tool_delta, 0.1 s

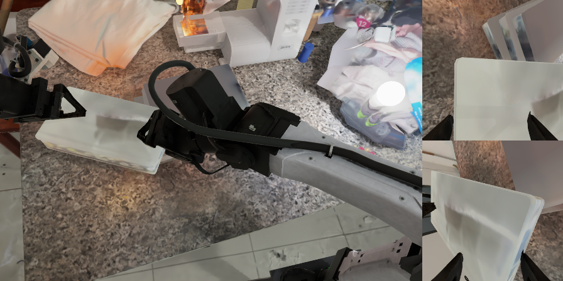R -57 511 256, -63 73 28, 75 66 -2, 61. L -238 518 310, 53 82 22, 85 -51 -15, 77. Camera 703, 8 89 45, 100 -9 0

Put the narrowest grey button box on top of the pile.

R487469479516483488499 L511560506487504497499
